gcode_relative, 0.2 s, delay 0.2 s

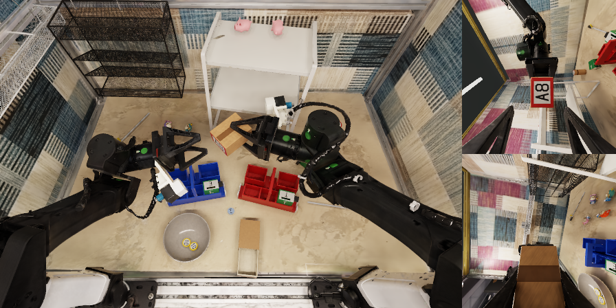R 328 -10 300, 35 94 -3, 13 -8 -99, 43. L 293 80 292, 15 -98 11, 16 -9 -98, 72. Camera -2 0 744, 52 1 -86, 0 -100 -1

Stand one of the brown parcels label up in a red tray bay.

T1 G91 G1 X0.0 Y0.0 Z0.0 A0.0 B0.0 C0.0 S32.4
T2 G91 G1 X0.0 Y-0.3 Z0.5 A0.1 B0.2 C0.0 S72.3
